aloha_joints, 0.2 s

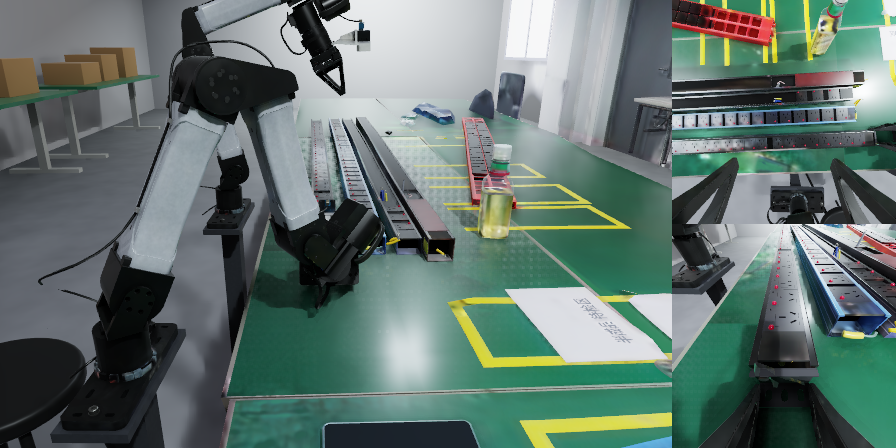R joints 33 117 41 30 -51 -39, 247 12 13, -7 89 -45, 100 7 -1, 50. L joints 13 77 98 -85 6 12, 271 356 314, 46 1 -89, 0 -100 -1, 95. Camera 269 -826 407, -1 94 -34, 100 1 0
[0.228, 1.337, 1.708, -1.476, 0.098, 0.212, 1.00, 0.583, 2.035, 0.716, 0.515, -0.897, -0.673, 0.53]

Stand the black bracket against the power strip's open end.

[0.228, 1.337, 1.708, -1.476, 0.098, 0.212, 1.00, 0.595, 2.039, 0.725, 0.510, -0.885, -0.656, 0.11]
